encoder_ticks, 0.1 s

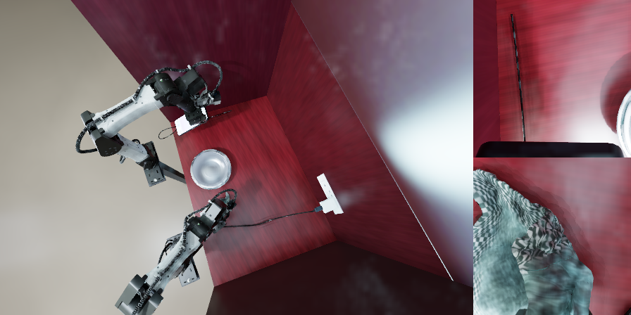R joints 30 76 37 -36 4 14, 216 -119 36, 25 6 -97, 26 -96 1, 32. L joints 12 87 88 -74 5 16, 314 279 218, 29 -2 -96, -9 -100 0, 76. Camera 309 -113 1025, 8 20 -98, 92 -38 0
2392,2915,2466,1633,2093,2210,32,2179,3040,3045,1203,2102,2230,76

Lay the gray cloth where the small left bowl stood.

2391,2902,2495,1586,2092,2210,0,2179,3040,3045,1204,2102,2230,35
